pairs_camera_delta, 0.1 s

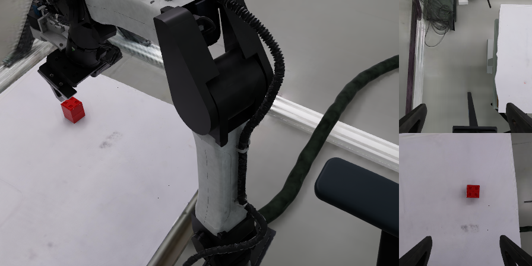R -216 -91 819, -33 42 85, 59 -61 53, 82. L -518 364 230, -40 43 81, 46 -67 58, 94. Camera 711, 1 -66 -75

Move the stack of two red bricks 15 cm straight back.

R: position x=-16 y=+5 z=+40 rotation rx=+0.3 ry=+0.1 rz=+1.7 grip=-8
